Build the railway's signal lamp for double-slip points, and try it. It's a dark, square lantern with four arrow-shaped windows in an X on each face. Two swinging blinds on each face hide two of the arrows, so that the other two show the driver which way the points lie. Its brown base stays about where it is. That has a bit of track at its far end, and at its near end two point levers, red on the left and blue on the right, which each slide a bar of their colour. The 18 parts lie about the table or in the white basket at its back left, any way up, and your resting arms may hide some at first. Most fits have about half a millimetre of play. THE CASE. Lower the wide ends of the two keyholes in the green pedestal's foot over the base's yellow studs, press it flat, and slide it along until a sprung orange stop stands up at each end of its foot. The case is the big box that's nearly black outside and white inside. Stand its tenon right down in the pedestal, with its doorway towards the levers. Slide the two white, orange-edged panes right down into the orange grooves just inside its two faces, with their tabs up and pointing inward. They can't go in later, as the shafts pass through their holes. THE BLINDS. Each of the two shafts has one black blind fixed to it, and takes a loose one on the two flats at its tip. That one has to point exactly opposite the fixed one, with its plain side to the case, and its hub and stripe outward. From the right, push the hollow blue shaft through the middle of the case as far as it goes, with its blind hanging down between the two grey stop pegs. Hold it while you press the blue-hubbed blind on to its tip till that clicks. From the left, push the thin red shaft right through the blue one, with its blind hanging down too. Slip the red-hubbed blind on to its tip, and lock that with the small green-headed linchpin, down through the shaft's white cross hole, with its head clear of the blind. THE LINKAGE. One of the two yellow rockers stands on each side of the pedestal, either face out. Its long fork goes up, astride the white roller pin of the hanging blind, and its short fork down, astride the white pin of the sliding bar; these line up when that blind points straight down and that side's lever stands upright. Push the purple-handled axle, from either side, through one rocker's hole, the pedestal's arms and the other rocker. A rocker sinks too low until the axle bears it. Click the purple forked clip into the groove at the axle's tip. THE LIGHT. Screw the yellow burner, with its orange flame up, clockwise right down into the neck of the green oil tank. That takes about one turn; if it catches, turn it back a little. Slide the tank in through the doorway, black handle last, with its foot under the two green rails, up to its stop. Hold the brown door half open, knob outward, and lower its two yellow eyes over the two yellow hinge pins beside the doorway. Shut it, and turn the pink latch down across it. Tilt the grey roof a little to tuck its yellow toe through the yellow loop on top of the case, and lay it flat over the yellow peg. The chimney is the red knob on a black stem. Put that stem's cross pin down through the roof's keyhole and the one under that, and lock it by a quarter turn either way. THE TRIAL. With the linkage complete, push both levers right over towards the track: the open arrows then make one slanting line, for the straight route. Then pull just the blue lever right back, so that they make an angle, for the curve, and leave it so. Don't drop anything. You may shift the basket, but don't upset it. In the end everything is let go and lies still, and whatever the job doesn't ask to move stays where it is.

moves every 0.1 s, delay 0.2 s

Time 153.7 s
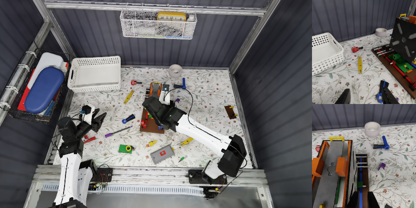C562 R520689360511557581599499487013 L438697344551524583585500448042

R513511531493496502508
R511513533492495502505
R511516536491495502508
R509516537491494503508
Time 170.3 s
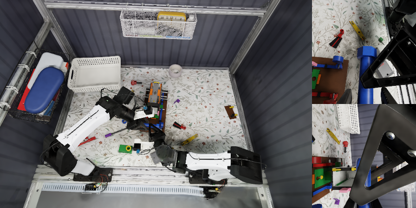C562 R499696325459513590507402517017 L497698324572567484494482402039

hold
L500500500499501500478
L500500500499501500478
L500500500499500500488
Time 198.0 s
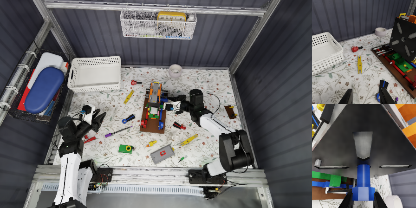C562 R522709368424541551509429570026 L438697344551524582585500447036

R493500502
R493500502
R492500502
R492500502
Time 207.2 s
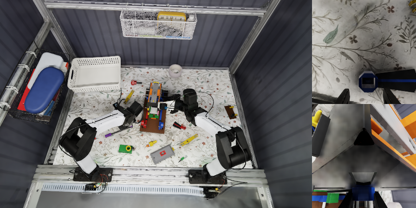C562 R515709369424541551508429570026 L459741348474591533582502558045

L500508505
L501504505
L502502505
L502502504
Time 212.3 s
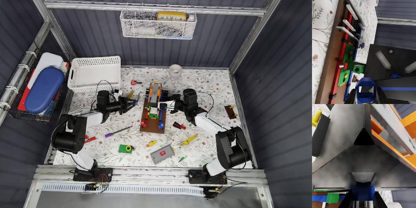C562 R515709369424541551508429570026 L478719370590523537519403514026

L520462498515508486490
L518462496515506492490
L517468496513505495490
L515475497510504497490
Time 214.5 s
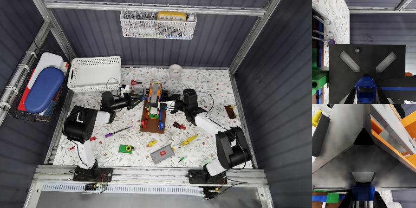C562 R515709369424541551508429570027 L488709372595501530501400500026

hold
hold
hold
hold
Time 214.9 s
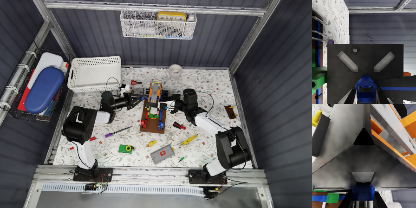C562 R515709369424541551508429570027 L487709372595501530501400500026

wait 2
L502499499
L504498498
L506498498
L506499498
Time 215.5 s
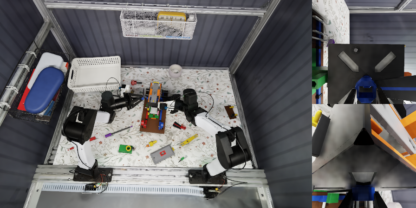C562 R515709369424541551508429570027 L488709371595501530501400500026

L505500499
L504501500
L505501500
L505501500
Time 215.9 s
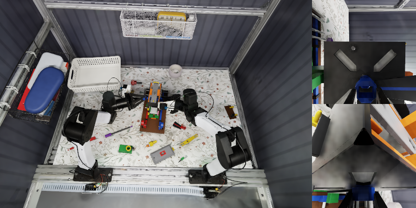C562 R515709369424541551508429570027 L490708371595501530501400500026

L504501500
hold
hold
hold
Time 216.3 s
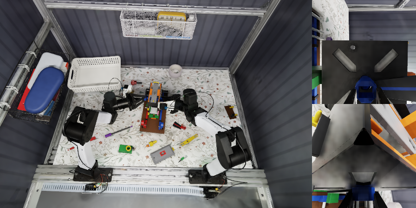C562 R515709369424541551508429570027 L491708370595501530501400500026

hold
L501501500
L503501500
L504500500
L505500500
L506500500
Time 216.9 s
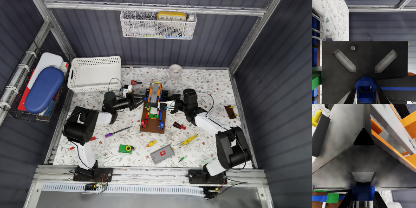C562 R515709369424541551508429570027 L492708370595501531501400500026

L508500500
L507500500
L505500500
L503500500
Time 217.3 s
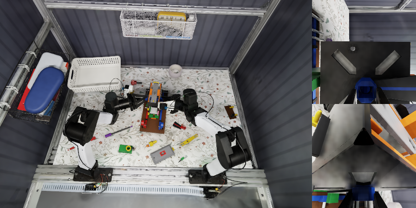C562 R515709369424541551508429570027 L493708370595502532501400500026

L503500500
L503500500
L503500500
L503500500
L502500500
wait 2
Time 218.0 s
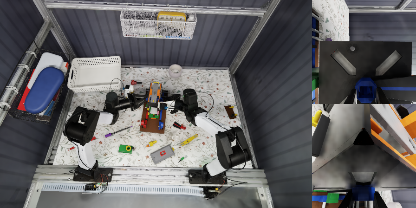C562 R515709369424541551508429570027 L494708370595502531502400501026

hold
L502500500
L502500500
L503500500
R500500500 L504499500
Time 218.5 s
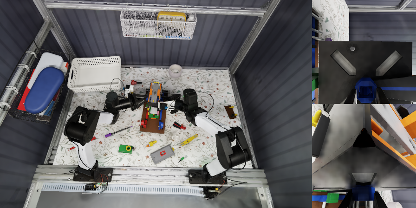C562 R515709369424541551509429570027 L494708371595502531501400501026

R497499498500498501490 L506499497501502499490
R494497496501497501490 L508499495501503499490
R494497496501497501490 L508499494501503499490
R492495495501496502490 L509499492501504499490
R490494494502495502490 L511499490501505500490
R489493493502494503490 L512499490501506500490
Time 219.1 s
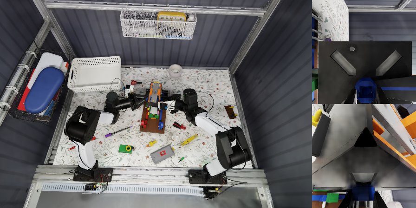C562 R515709369424541551509429570027 L494708371595501531501400501026

R487492492502493503490 L514499488501507500490
R484491490503492504490 L516499486501508500490
R483490490503492504490 L516499485501508500490
R484490490503492504490 L516499485501508500490
R484490490503492504490 L516499485501508500490
R484490490503492504490 L516499485501508500490
R484490490503492504490 L516499485501508500490
R484490490503492504490 L516499485501508500490
R484490490503492504490 L516499485501508500490
R484490490503492504490 L516499485501508500490
R484490490503492504490 L516499485501508500490
R484490490503492504490 L516499485501508500490
R484490490503492504490 L516499485501508500490
R487492492502493503490 L512499488501506500490
R490493494502494503490 L509499491501505500490
R492494495502495502490 L508499493500504500490
R492495495501496502490 L507499494500504500490
R494496496501497502490 L505499496500503500490
R496497498501498501490 L503500498500502500490
R498498499500499501490 L501500500500501500490
R499499499 L500500501500500500490
hold
R498499499
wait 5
R499499499
hold
hold
R498499499
hold
hold
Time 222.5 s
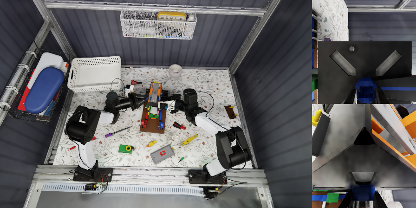C562 R515709369424541551509430571027 L494708371595501530501400500026

L498500501
L497500501
L497500501
L498500501
L498500501
L498500501
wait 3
R501500500 L499500500
R502501501500501499490 L498500502500499500490
R503502501 L497500503
R504503502 L497500503500498500490
R504503502499502499490 L496500504
R505504503499503499490 L495500505500497500490
R505504503499503499490 L496500505
R505504503499503499490 L496500505
R505504503499503499490 L496500505
R505504503499503499490 L496500505
R505504503 L496500505
R505504502 L496500505
R505504502 L496500505
R505504502 L496500505
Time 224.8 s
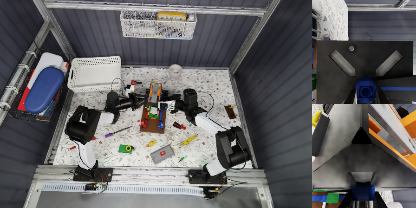C562 R515709369424541551509430570027 L495708371595501530501400500026

R505504502 L496500504
R504504502 L496500504
R504504502 L496500504
R504504502 L497500504
R504504502 L497500504
R503503501 L497500504
R502503501 L497500503
R502503500 L498500503
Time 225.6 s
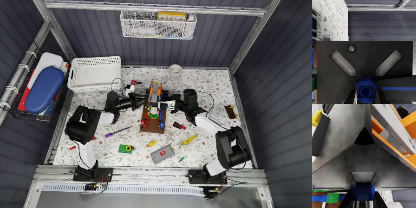C562 R515709369424540551510430570026 L494708371595501530501400500026

R502503500 L498500503
R502503500 L498500503
R502503500 L498500503
R502503500 L498500502
R501503499 L499500502
R501502499 L499500502
L499500502
L499500502
L499500502
L499500502
R498501499500499499490 L501500500500500500490
R496500498500498500490 L503500498500501500490
R496500497 L504500497
R496499498500498500490 L505500496500502500490
R493497496501496501490 L507500494500504500490
R490495494501495502490 L510500491500506500490
R487493492502493503490 L512500488500507500490
R484491491502492503490 L514500486500508500490
R482490490503491504490 L516500484500510500490
R481489488503490504490 L518500482500511500490
R479488487503489504490 L519500480500511500490
R477487486503488505490 L521500479500512500490
R475485484503487505490 L522499477500513500490
R474484484504486506490 L522500477500514500490
R474484484504486506490 L521500477500513500490
R474485484504486506490 L521500477500513500490
R474485484504486506490 L521500477500513500490
R474485484504486506490 L521500477500513500490
R474484484504486506490 L521500477500513500490
R475485484504487506490 L518500479500512500490
R474484484504487506490 L517500480500512500490
R474484484504487506490 L517500480500512500490
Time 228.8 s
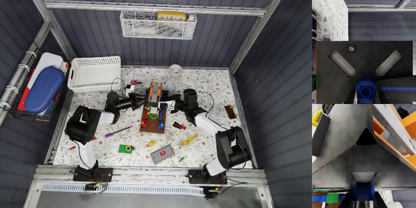C562 R515709369424540551510430570026 L495708371595501530501400501026

R474484484504487506490 L517500480500512500490
R474484484504487506490 L517500480500512500490
R474484484504487506490 L517500480500512500490
R474484484504487506490 L517500480500512500490
R479487487503489505490 L513500484500510500490
R483489490502491504490 L509500488500508500490
R483489490502491504490 L509500488500508500490
R486491492502492503490 L507500490500506500490
R488493493501493503490 L505500492500505500490
R490495494501494502490 L504500494500504500490
R492496496501496502490 L502500495500504500490
R494497497501497501490 L500500497500503500490
R496499498500498501490 L499499499500502500490
R497499499 L500500498
R496499498 L501500498
R496499498 L501500498
R496498499 L501500498
R496498498 L501500498
R496498498 L501499498
R496498499 L501499498
R496498499 L501500498
R496498499 L501500498
R496498499 L501500498
R496498499 L501500498
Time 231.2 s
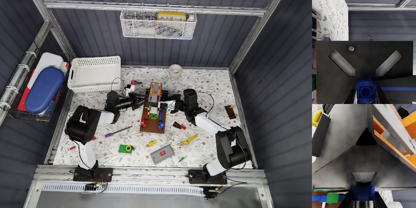C562 R515709369424540551510430570026 L495708371596501529501400501026

R496498499 L501500498
R496498499 L501500498
R496498499
R496498499 L500500500
R496498499 L500500501
R496498499 L500500501500500500520
R496498499 L500500501500500500520
R496498499 L500500501500500500518
R496498499 L500503499
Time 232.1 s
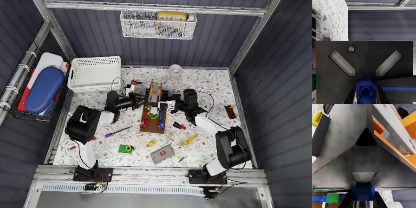C562 R515709369424540551510430570026 L495707371596500529500400499044

R496498499 L500506498
R496498499 L500506498
R496498499 L500506498
R496498499 L500506498
R496498499 L500506498
R496498499 L500506498
R496498499 L500505498
R496498499 L500504498
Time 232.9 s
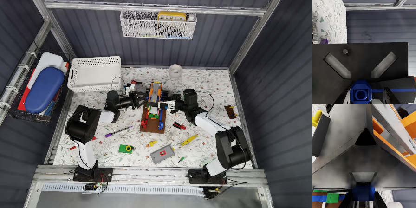C562 R515709369424540551510430570026 L495707371596500529500400499045

R496498499 L500502499
R496498499
R496498499
R496498499
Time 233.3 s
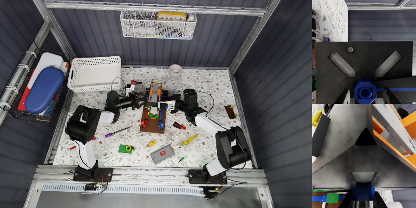C562 R515709369424540551510430570026 L495708371596501528501400500045

R496498499
R498499499500499500490
R500501500500500500490
R500501500500500500520
R500501500500500500520
R500501500500500500518
R496491502503498502500
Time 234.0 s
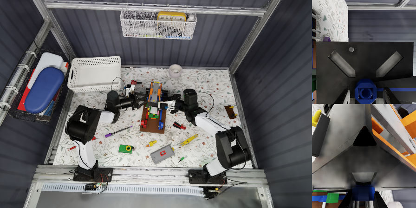C562 R517712368426544551510432573045 L495708371596501528501400501045

R496490502504497502500
R496490502504497502500
R496490502503497502500
R495490502503497502500
R495490502503498502500
R496491502503498502500
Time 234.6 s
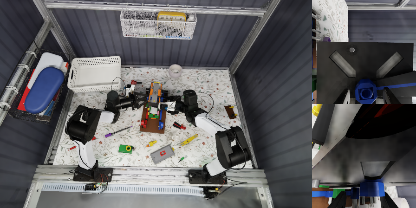C562 R516712368426544551510432573046 L495708371596501528501400501045

R497491502503498502500
R497491502503499502500
R498492502503499501500
R499492503503500501500
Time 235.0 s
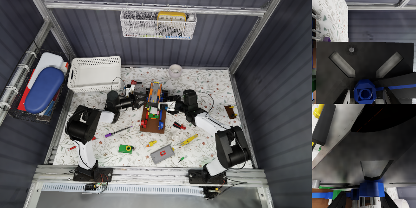C562 R516712368425544550509433573046 L495708371596501528501400501045

R499493503503500501500
R500494503503501501500
R500496502
R500497502
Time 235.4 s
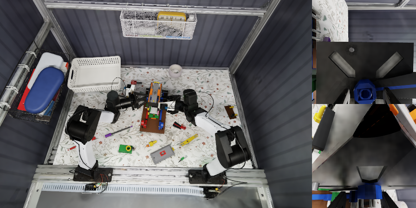C562 R515711368424542550509431572046 L495708371596501528501400501045

hold
hold
hold
hold
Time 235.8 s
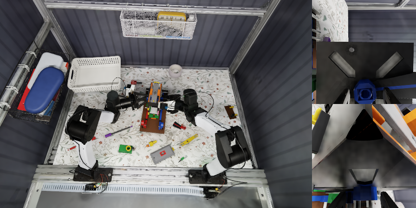C562 R515710369424541550510430571046 L495708371596501528501400501045

R501501499
hold
R501501499
R501501498
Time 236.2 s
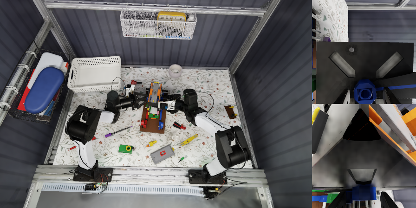C562 R515710369424541551510430571046 L495708371596501528501400501045

R500501498
R500501498
R500501498
hold
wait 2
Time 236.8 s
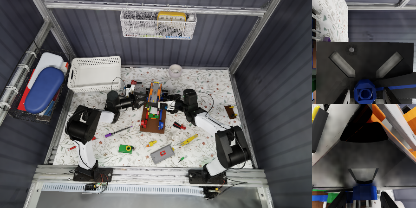C562 R516710369425541551510431571046 L495708371596501528501400501045

hold
hold
hold
hold
hold
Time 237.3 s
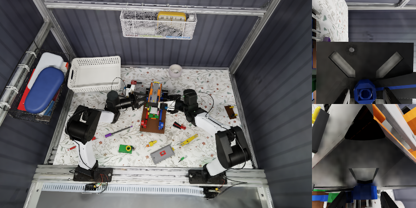C562 R516710369425541551510430571046 L495709371596501529501400501045

R510496494 L487500495
R520491488 L474501490
R530488482498502502500 L464502483502502504500
R536487481496504506500 L461498478506506508500
R534492480492508510500 L469497475509512513500
R530496481489510513500 L476502473508516518500
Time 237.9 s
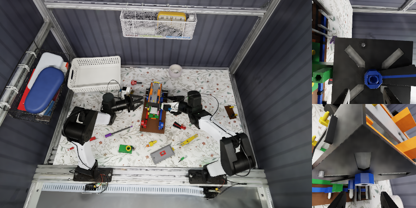C562 R523705364426539554514430570046 L485710369595504531504400503045

R528497482487512516500 L480511472506518521500
R528493485488513518500 L480514472504519522500
R529490487489514518500 L478518467503519522500
R528488488490514519500 L476518462502519523500
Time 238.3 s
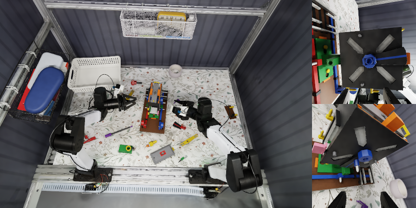C562 R535705357430536561535442574046 L477709365596521521524404489045

R528489488490514519500 L474515459503520524500
R528491487489514519500 L472515458503520525500
R528492487489514519500 L472517458502520526494
R528492487488514519500 L473521457500519525494
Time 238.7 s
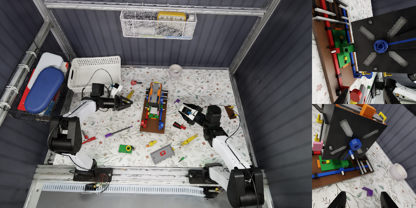C562 R545701352435529571557456570046 L469711360591541511542413475044

R529495486487514519500 L475521459499518524493
R529498485485514519500 L474518463500518524500
R529501484485514519500 L473513468502517523500
R528502484484513519500 L473509470503516523500
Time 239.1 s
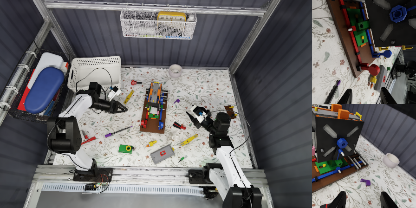C562 R555697347444523580575472560046 L462716351579562499557427463036

R527505484484513519500 L473507470503516523500
R526506485483512519500 L473503471504516523500
R515509489486507514500 L473503471505516523500
R506510493489502510500 L473504471504516523500
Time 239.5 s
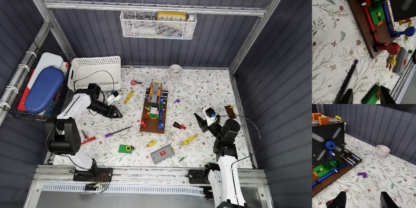C562 R564695343453522586586489550046 L455719345565576494565442451036

R499508497493499506500 L473506470503516523500
R498505498495498503500 L472509468502516524500
R498504499497498502500 L473509468501516524500
R499503500498499501500 L473509468501516524500
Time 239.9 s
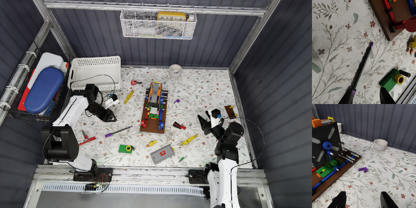C562 R565697341455524586588498547046 L445721340542591496569465436036

L473508470502516524500
L472508470502516524500
L471508473503515524500
L471508475503515524500
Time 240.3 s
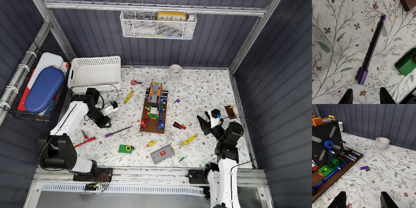C562 R565698341454525585588500548046 L438723332519598497564485425036

R500498501 L471508477503515524500
R500498501 L471508477504515524500
R501498501 L471507479503514523500
R501497500 L473506481503512520500
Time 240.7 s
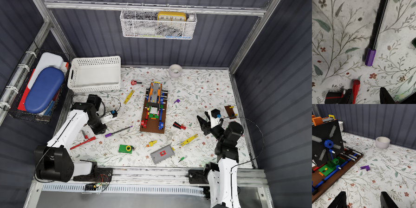C562 R565698341453525585588500548046 L431726327500600502556502417036

R501497500 L477505485502510517500
R500497500 L484504490500507512500
R500497500 L489505492499505507500
R500497500 L491507494498503504500
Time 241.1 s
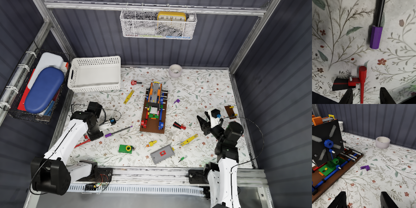C562 R565698341453525585588500548046 L424728322484598508546515412036

R500497500 L492508492497502502500
R500498500 L493508492497501501500
L492507493
L493507492
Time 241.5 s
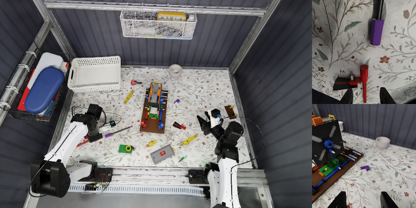C562 R565698341453525585588500548046 L422730322482598509543516411036

L494507492
L496505493
L497503493497501501500
L498501494
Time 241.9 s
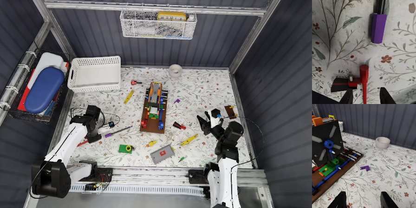C562 R565698341453525585588500548046 L421732322482598509543517411036

L498501493497500501500
L498501493497500500500
L498501493497500500500
L499501493497500500500
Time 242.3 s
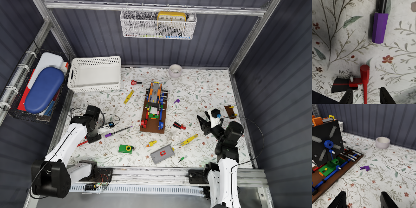C562 R565698341453525585588500548046 L421732322481598510543517411036

L499501494497500500500
L500500495
L500500496
L500500498
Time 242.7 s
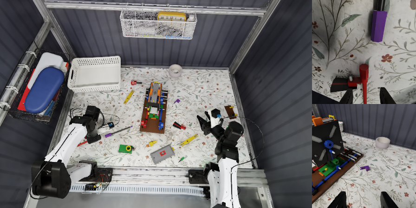C562 R565698341453525585588500548046 L420732321481598509543516411036

hold
hold
hold
hold
